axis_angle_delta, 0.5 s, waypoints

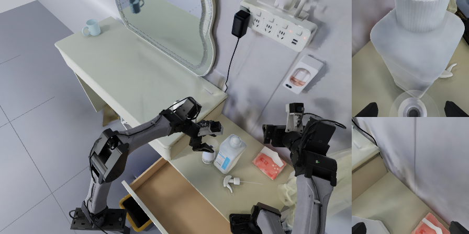R 275 -350 299, 81 3 -58, 1 -100 -3, 92. L 278 -139 163, -18 -79 -58, -98 22 1, 74. Camera -117 -2 932, 56 2 -83, 3 -100 0

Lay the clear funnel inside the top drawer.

right position: 0.0 0.0 0.0
left position: -0.1 -0.1 -0.2; rotation: 0.65 -0.36 0.67 0.3; gripper: 7.2
